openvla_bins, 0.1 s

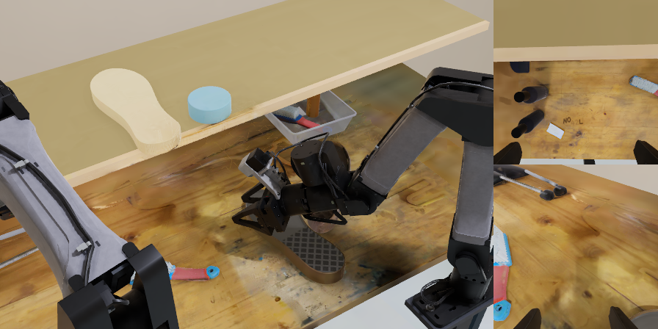R -6 82 1105, -86 17 48, 30 -59 75, 57. L -325 68 767, -24 45 86, 86 -33 40, 92. Camera 854, 0 -77 -64

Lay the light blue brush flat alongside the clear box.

122 135 122 127 125 121 154 128 128 128 128 128 128 255
